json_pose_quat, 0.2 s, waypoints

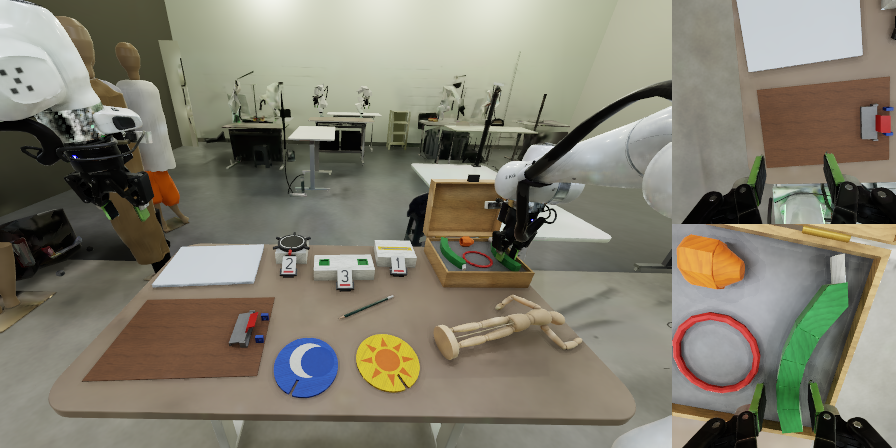R 630 -533 74, 0 1 -100, 23 -97 -1, 42. L 417 441 302, 17 0 -99, 2 -100 0, 56. Camera -87 5 555, 89 0 -46, 1 -100 1
{"right": {"position": [0.630, -0.533, 0.074], "rotation": [0.003, -0.993, -0.116, 0.000], "gripper": 0.042}, "left": {"position": [0.417, 0.441, 0.302], "rotation": [0.002, 0.996, 0.009, 0.086], "gripper": 0.056}}

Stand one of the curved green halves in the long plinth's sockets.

{"right": {"position": [0.631, -0.534, 0.066], "rotation": [0.001, -0.993, -0.116, -0.002]}}
